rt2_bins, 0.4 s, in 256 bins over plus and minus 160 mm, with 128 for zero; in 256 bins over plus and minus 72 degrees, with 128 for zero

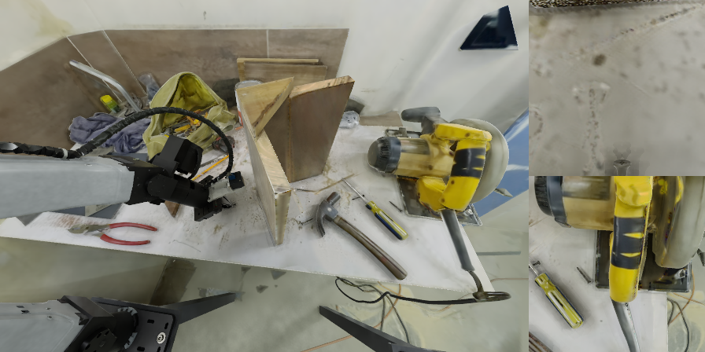R 279 -356 314, 46 1 -89, 0 -100 -1, 93. L 285 161 15, 17 -46 -87, -93 -36 1, 2. Camera 112 12 457, 53 11 -84, 11 -99 -6

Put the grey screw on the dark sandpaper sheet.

0 128 128 128 128 128 128 0 120 150 162 128 128 128 255
